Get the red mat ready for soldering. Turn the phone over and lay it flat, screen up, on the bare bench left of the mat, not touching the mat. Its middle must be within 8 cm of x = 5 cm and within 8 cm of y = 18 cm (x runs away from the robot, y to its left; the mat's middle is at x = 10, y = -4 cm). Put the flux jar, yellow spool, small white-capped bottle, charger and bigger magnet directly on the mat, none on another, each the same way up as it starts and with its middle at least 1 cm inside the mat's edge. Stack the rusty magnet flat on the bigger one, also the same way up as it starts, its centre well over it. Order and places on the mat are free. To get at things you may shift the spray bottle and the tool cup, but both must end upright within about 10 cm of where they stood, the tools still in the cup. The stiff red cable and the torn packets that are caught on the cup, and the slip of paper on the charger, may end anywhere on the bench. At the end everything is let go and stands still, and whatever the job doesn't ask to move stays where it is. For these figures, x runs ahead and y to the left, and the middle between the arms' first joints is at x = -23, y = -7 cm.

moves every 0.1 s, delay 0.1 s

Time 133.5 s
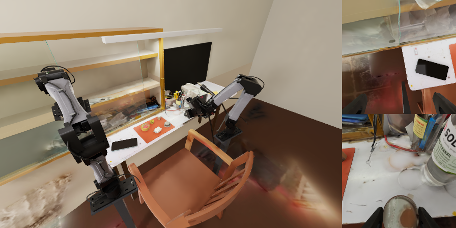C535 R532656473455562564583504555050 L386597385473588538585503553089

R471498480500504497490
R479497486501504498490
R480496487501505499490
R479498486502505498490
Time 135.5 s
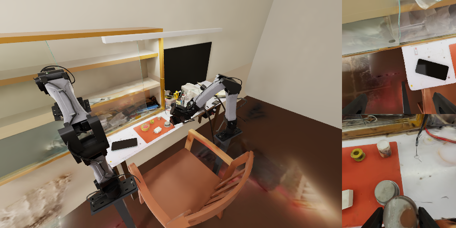C535 R505657453459567562585503553050 L386597385473588538585503553089

R502498503504502498490
R502498503504502498490
R501498502503501499490
R501498502
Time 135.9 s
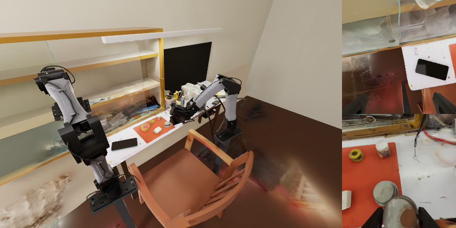C535 R505657453460566563585501552050 L386597385473588538585503553089

hold
hold
hold
hold
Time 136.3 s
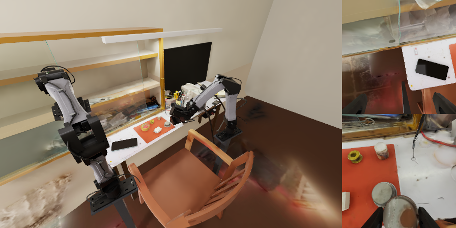C535 R505656454461565565586500552050 L386597385473588538585503553089

hold
R487501503500501501490
R476501505500502502490
R472501506500502502490
R476502507500502502490
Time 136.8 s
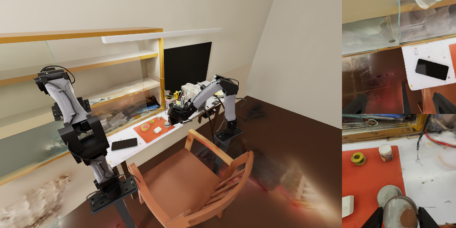C535 R501657454460565565586501551050 L386597385473588538585503553089

R482503508
R485504509500503501490
R491503508
R495504506500502500490
